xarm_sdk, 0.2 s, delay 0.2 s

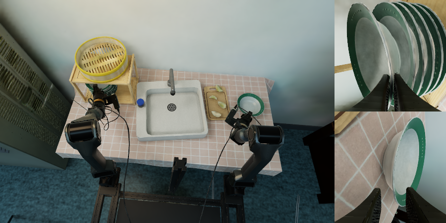R 345 -383 62, 75 -42 -52, 45 -25 85, 26. L 409 414 134, 85 27 -45, -43 -13 -89, 4. Camera -150 25 1024, 46 2 -89, 7 -100 1
right.set_servo_cartesian([345.1, -382.7, 62.1, 121.3, 0.0, 60.7])
right.set_gripper_position(224)
left.set_servo_cartesian([408.9, 413.7, 134.4, -116.6, 0.2, -72.6])
left.set_gripper_position(37)

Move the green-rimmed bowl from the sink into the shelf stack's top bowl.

right.set_servo_cartesian([345.2, -382.6, 62.1, 121.3, 0.0, 60.8])
right.set_gripper_position(226)
left.set_servo_cartesian([409.4, 411.0, 124.8, -116.2, 0.6, -72.6])
left.set_gripper_position(0)
